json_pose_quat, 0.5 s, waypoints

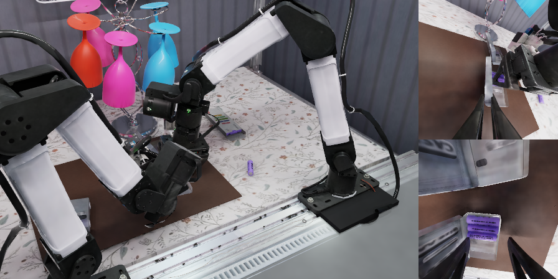R 224 -4 29, 11 13 -99, -12 -98 -14, 60. L 181 67 61, 84 -31 -44, -13 -91 39, 10. Camera -498 322 621, 74 -42 -54, -49 -87 0
{"right": {"position": [0.224, -0.004, 0.029], "rotation": [0.069, -0.994, 0.063, -0.050], "gripper": 0.060}, "left": {"position": [0.181, 0.067, 0.061], "rotation": [0.208, 0.849, 0.041, 0.485], "gripper": 0.010}}

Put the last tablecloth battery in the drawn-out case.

{"right": {"position": [0.206, -0.071, 0.066], "rotation": [0.066, -0.989, -0.111, -0.066], "gripper": 0.068}, "left": {"position": [0.181, 0.066, 0.061], "rotation": [0.209, 0.848, 0.042, 0.485], "gripper": 0.005}}
